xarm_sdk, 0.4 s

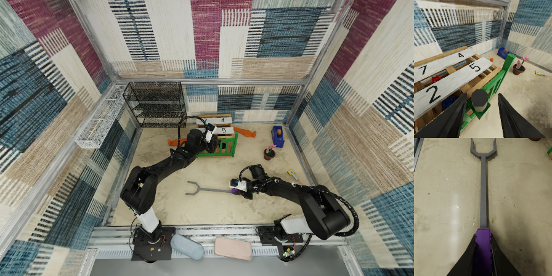R 205 -111 26, 10 68 -73, 99 -11 3, 21. L 430 -6 216, 65 -67 -35, -71 -71 3, 51. Camera -124 30 897, 64 1 -77, -1 -100 -2
right.set_servo_cartesian([205.2, -111.3, 25.7, 177.3, -43.1, 85.5])
right.set_gripper_position(193)
left.set_servo_cartesian([430.3, -6.0, 215.7, 175.0, -69.5, -40.4])
left.set_gripper_position(469)

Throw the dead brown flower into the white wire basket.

right.set_servo_cartesian([187.8, -111.1, 17.4, 181.3, -43.8, 84.8])
right.set_gripper_position(0)
left.set_servo_cartesian([413.6, 13.0, 219.5, 177.2, -68.8, -41.9])
left.set_gripper_position(479)
